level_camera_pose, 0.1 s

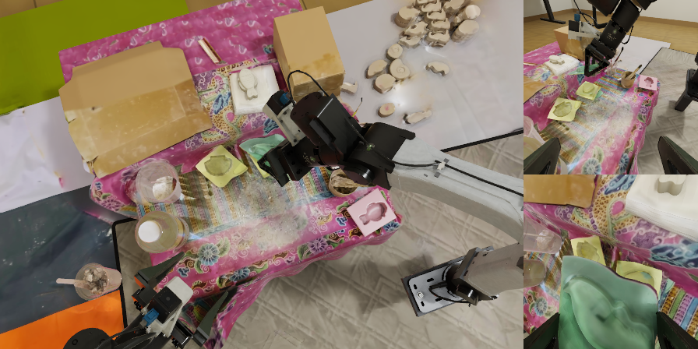R 31 712 229, -57 79 22, 68 32 66, 82. L -95 617 -7, 62 31 72, 76 -1 -66, 91. Camera 843, 0 97 25, 100 0 0
R508678307443579522568532566082 L476654248562531572576499434091

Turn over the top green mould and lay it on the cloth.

R512672297424565504558565550076 L478655250564530571575498433092
